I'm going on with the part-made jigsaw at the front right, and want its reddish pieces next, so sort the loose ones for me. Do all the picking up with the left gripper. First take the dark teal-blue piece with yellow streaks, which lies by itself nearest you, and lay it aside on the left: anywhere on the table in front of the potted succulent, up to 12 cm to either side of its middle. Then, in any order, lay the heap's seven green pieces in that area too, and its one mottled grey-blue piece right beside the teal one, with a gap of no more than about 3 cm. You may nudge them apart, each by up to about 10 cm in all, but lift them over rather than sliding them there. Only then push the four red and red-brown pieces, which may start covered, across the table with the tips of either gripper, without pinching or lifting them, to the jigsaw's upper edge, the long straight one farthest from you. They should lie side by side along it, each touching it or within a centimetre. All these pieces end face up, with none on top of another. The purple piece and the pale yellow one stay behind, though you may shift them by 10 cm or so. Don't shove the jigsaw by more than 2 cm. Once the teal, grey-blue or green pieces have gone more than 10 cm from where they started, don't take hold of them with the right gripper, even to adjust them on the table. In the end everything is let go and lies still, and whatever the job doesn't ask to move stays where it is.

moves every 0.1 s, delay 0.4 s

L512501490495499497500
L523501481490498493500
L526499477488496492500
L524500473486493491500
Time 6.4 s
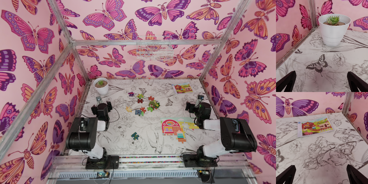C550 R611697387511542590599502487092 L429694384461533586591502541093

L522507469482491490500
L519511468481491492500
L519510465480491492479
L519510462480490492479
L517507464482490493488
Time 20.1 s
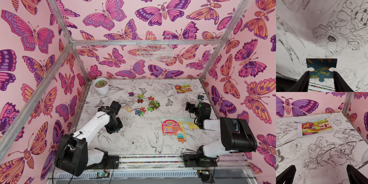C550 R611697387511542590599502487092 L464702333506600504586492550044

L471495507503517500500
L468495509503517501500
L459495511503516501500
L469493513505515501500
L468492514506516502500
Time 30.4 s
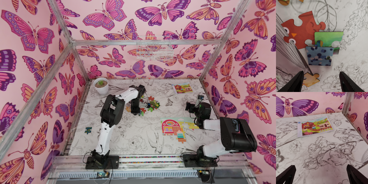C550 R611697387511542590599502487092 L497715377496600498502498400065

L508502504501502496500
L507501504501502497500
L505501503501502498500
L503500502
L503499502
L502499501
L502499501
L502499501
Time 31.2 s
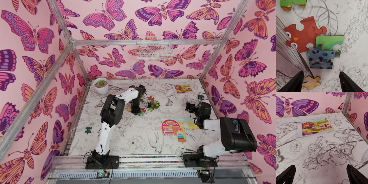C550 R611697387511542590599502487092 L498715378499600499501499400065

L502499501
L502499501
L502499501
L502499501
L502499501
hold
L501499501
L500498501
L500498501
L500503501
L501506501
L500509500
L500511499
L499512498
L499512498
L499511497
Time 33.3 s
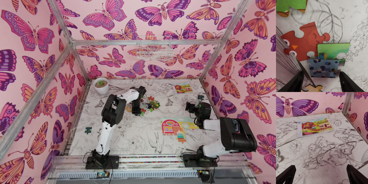C550 R611697387511542590599502487092 L499719379500600500500500400065

L497503497
L497503497
L497503497
L497503497
L498503497
L497503497
L497503497
L497503497
L498503497499499500495
L498504497499499500495
L498503498499499500494
L497503498499499500494
L497503498499499500494
L498503498499499500494
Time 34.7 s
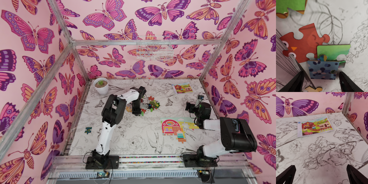C550 R611697387511542590599502487092 L500720379500600500500500400064

L498503497499499500494
L498504497499499500494
L498503497499499501494
L498503497499499501494
L498503498499499501494
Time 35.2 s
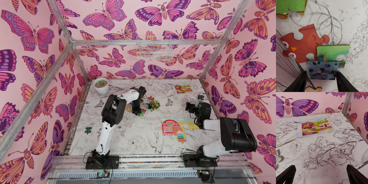C550 R611697387511542590599502487092 L500720379501600500500500400053

L497503498499499501494
L497503498499499501494
L497503498499499501494
L497503498499499501495
L499483503504499498507
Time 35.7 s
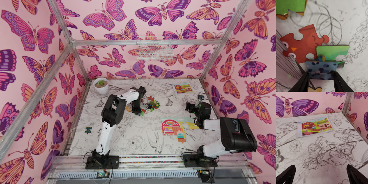C550 R611697387511542590599502487092 L500720378501600500500500400044

L502463507509499495500
L493449502508494496500
L486435499508489496500
L473444492505482498500
L461462484501476499500
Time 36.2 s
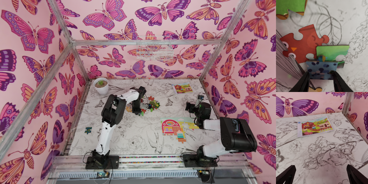C550 R611697387511542590599502487092 L500719378501600500500500400043

L466480485499480501500
L466488485498479501500
L467487486500478501500
L459484483501474501500
L456481485503471500500
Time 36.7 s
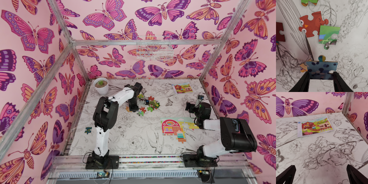C550 R611697387511542590599502487092 L495705376504600507511506401043

L470481494504479500500
L471484494504479500500
L469487491503478501500
L472488491502481501500
L469485492503480501500
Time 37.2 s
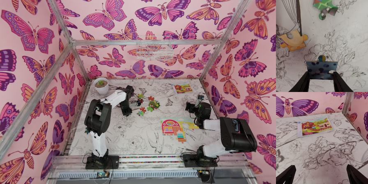C550 R611697387511542590599502487092 L479706367500600500540499408043

L467485490503478501500
L472487490502482501500
L470487489502480502500
L467487487502479502500
L472489488501482502500
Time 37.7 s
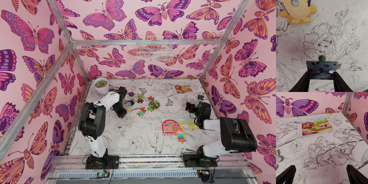C550 R611697387511542590599502487092 L469705362500600498560498420043

L468487488501480502500
L467488486501479502500
L458489480500475503500
L456489477499473503500
L470489485500481503500
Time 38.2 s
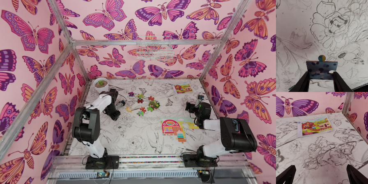C550 R611697387511542590599502487092 L457705357500600496577498436043

L470490484500481503500
L467490482499480503500
L471490485500483503500
L470494484500482503500
L469500482499481503500
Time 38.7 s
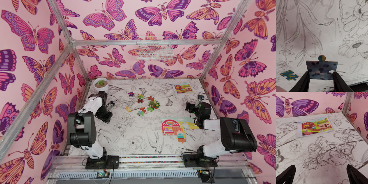C550 R611697387511542590599502487092 L444704350500600494591497460043

L473500484499484503500
L473505489501485504500
L477509493502487504500
L477513493502487504500
L481507498502490504500
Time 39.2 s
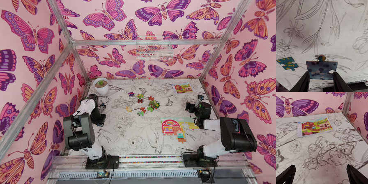C550 R611697387511542590599502487092 L433706343502599489598496482043

L486508502502493504500
L488509502502495503500
L489510500501495503500
L489509500501495503500
L490506502501496503500
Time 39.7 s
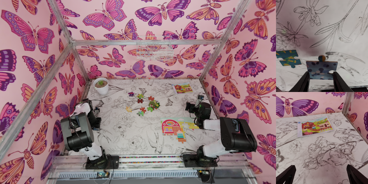C550 R611697387511542590599502487092 L427711339503599489600497496043

L491505502502496503500
L491505501501497503500
L492505501501497503500
L492505501501497503500
L493502501501497503514
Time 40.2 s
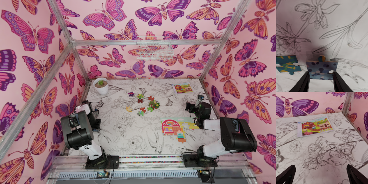C550 R611697387511542590599502487092 L425716339503599489600497499043

L493499501501497503514
L493497502501497503509
L493497501500498503500
L493497501500498503500
L493497500500498503500
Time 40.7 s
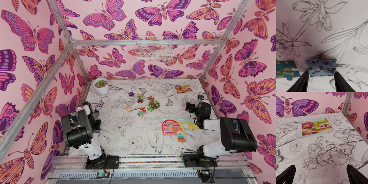C550 R611697387511542590599502487092 L425719339503599489600497500052

L493496501501498503500
L493496501501498503500
L494496500500498503500
L494496500500498503500
L494496500500498503500
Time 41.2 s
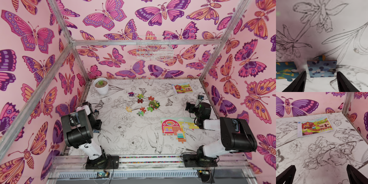C550 R611697387511542590599502487092 L425719339503599490600497500056

L494496500500498503500
L494496500500498503500
L494496500500498503500
L494496500500498502500
L495496500
L497496501
L498496502
L498496502
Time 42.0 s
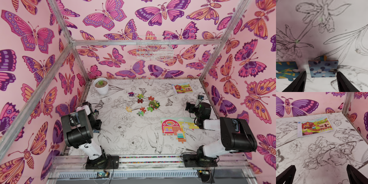C550 R611697387511542590599502487092 L424719339502599489600498501056

L498496502
L498496502
L498496502
L498496502
L498496502
L499497502
L500498501
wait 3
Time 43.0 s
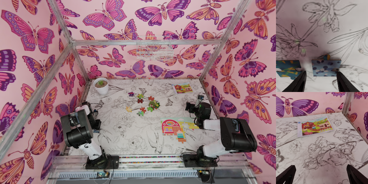C550 R611697387511542590599502487092 L423718339501599489600499502056

L498488505506500503500
L496478509511500505500
L495469513515500506500
L495467513516500507500
L511475512510500504500
L526482512504500501500
L532489511
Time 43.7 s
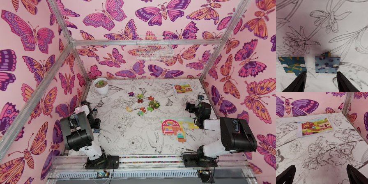C550 R611697387511542590599502487092 L422714341498600496600502502056

L536494512
L538497512499498499500
L541499513
L529501511
L528503509499496499500
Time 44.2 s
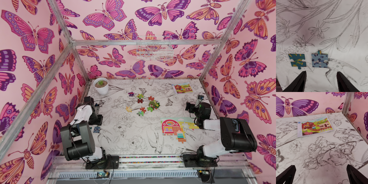C550 R611697387511542590599502487092 L428705345494600506600506500056

L531503510499496499500
L540502515
L531502512
L530502511499497499500
L532502511499497499500
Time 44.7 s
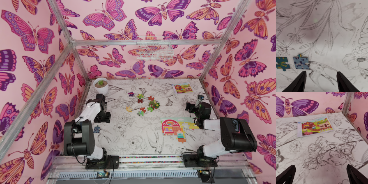C550 R611697387511542590599502487092 L442704349495600505600505500056

L541502514
L532503510
L531503509498497499500
L533503510498497499500
L541504513498498499500
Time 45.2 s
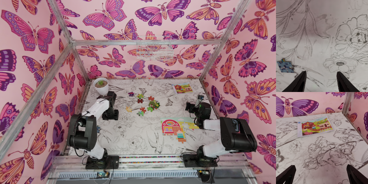C550 R611697387511542590599502487092 L456704354496600505600504500056

L533504507
L532504506498498498500
L534504507497498498500
L542504511497499498500
L534505507
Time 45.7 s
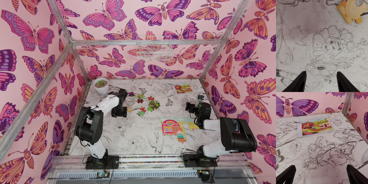C550 R611697387511542590599502487092 L469704359496600504600504500056

L533505505
L535505505497499500500
L542505510497499499500
L532507505
L531508503497500500500
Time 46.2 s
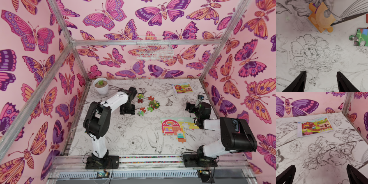C550 R611697387511542590599502487092 L484704364498600503600502499056

L531509502496499500500
L534509506497500500500
L530516502497500500500
L521520499496500500500
L515522499496500500500
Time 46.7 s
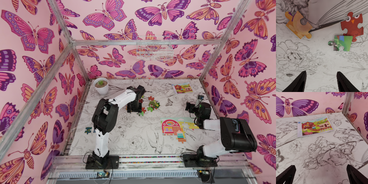C550 R611697387511542590599502487092 L496704368499600503600501500056

L514521500
L512516500
L510514501
L510514501
L510516501
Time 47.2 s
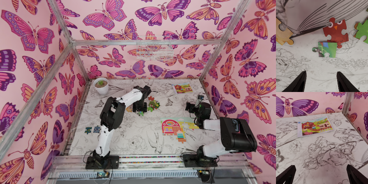C550 R611697387511542590599502487092 L505708370499600500600501500056

L510518500
L509520499
L508519498
L506517497
L505515496
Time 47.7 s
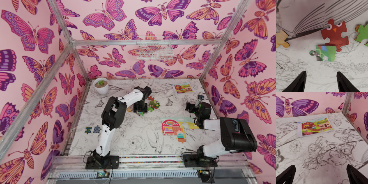C550 R611697387511542590599502487092 L506710371499600500600501501056

L504514496
L504514495
L503514495
L504514495
L504514495
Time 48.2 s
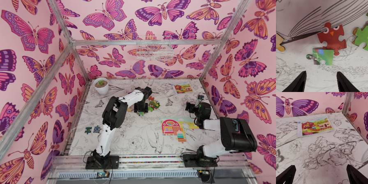C550 R611697387511542590599502487092 L508712372500600501600500501056

L503514495
L504514495
L504513495
L504513495
L504513495
L504513495
L504519494
L504523494
L502522495
L502516498499500500500
L503513499
L503512499
L502513499
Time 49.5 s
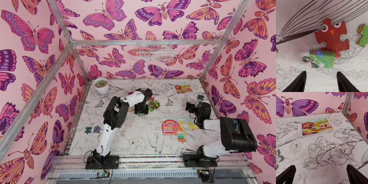C550 R611697387511542590599502487092 L508716370499600499600501500056

L501514498
L501513498
L500513498
L500513497
L500513497
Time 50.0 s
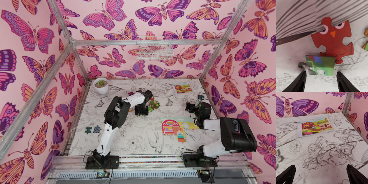C550 R611697387511542590599502487092 L509720370499600499600501500056

L500513497
L500513497
L500513497
L500513497
L500513497
L500513497
L500513497
L500513497
L500513497
L500513497
L500513497499501501495
L500513497499501501495
L499513497499501501494
L498513498499501501494
L498513497499501501494
L498513497499501501494
L498513497498501501494
L498513497498501501494
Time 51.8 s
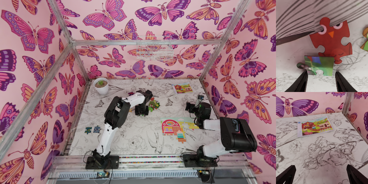C550 R611697387511542590599502487092 L509720370500600499600500500050

L498513496498501501494
L499513497498501501494
L499513497498501501495
L499513497498501501495
L499513497498501501507
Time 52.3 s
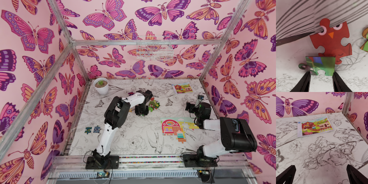C550 R611697387511542590599502487092 L509720370500600500600500500040

L499513497
L499513497
L502492501503501498500
L505472506507501494500
L496455501507500495500
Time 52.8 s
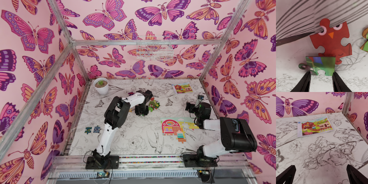C550 R611697387511542590599502487092 L509720370500600500600500500040

L488439498506500495500
L475443491504500496500
L463457484501500498500
L454475479498500501500
L453485478497501502500
L456487479498502501500
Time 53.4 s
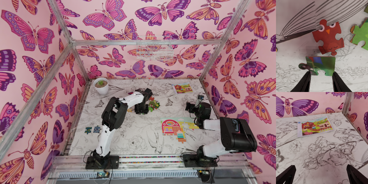C550 R611697387511542590599502487092 L509711370504600504600496500040

L458486480
L471485487501503498500
L472486488501503498500
L470488488501503498500
L461489482500502499500
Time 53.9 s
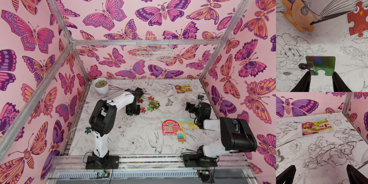C550 R611697387511542590599502487092 L492706362502600500600498503040

L471488489
L472487489502503499500
L469489486501503499500
L460491480500502500500
L470489486
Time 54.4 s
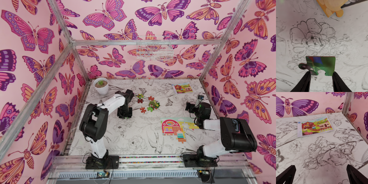C550 R611697387511542590599502487092 L478705356502600497600498504040

L471489485500504500500
L468491484500504500500
L459493478499503500500
L470492482499503500500
L472495483500504501500
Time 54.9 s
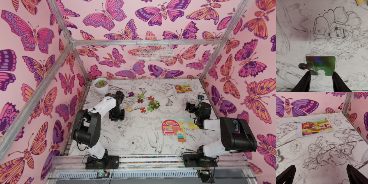C550 R611697387511542590599502487092 L467704351502600496600498505040

L470500483499505501500
L464503480499503501500
L466509485501503501500
L474513489502505501500
L479514493503505502500
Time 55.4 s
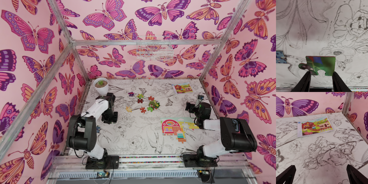C550 R611697387511542590599502487092 L455704345502600493600498505040

L486507500504505502500
L489507503504504502500
L491508504504503501500
L491510501503502501500
L492510500
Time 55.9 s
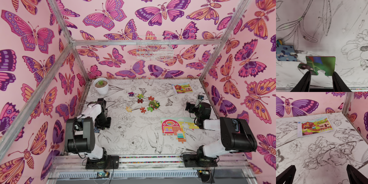C550 R611697387511542590599502487092 L444711338502599488600498506040

L494507501502502501500
L495506502502502501500
L495506502
L495507501
L495506500
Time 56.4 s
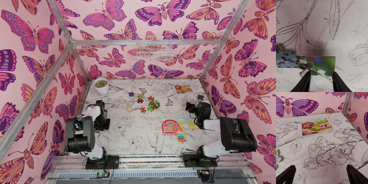C550 R611697387511542590599502487092 L442715338502600490600498504040

L495503501502501501514
L495500501502501501514
L496499501501501501509
L496499500
L496499500
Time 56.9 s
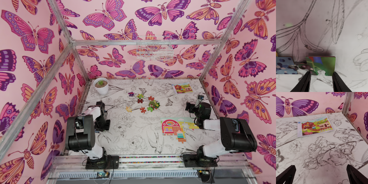C550 R611697387511542590599502487092 L441718338502600491600498503042

L496498500
L497498500
L496497500
L496497500
L496497500
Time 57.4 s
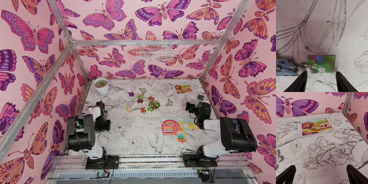C550 R611697387511542590599502487092 L441718338502600491600498503053

L496497500
L496497500
L497497500
L498497501
L499497501
L500497501
L500497501
L500498501
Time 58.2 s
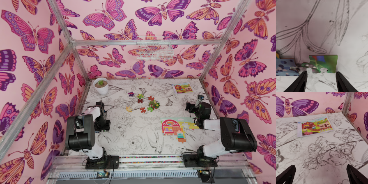C550 R611697387511542590599502487092 L440719338501600491600499503053

L500498501
L500498501
L500497501
L500497501
L500498501
L499487506508500501500
L498476511514500502500
L498468515518500503500
L498466516519500503500
L513469516513503502500
L528470518507506501500
L539478521504508500500
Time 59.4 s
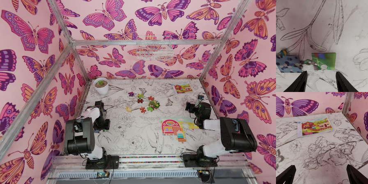C550 R611697387511542590599502487092 L440714340500600499600500502053

L541485523504506499500
L540495520502504499500
L527498514
L528497519503501500507
L531495522504502500507
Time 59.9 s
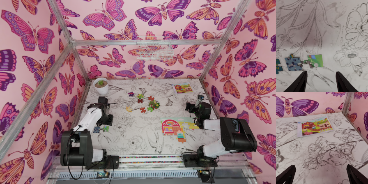C550 R611697387511542590599502487092 L448703347499599515600502493053

L540495527505505499500
L531495522505503499500
L530495523506502499500
L533495524506503499500
L541496528506505499500
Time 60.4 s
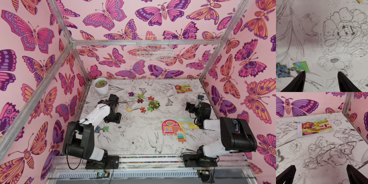C550 R611697387511542590599502487092 L459704351499599513599503485059

L533496523505504498500
L532496522505504498500
L535495523505504499500
L543496527505506499500
L535496521505504498500
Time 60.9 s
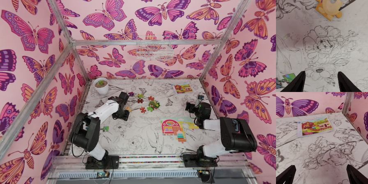C550 R611697387511542590599502487092 L474704358501599516597503475059

L533497520505504498500
L535496520505504499500
L543496526505506499500
L535498519504505499500
L533498517503505499500
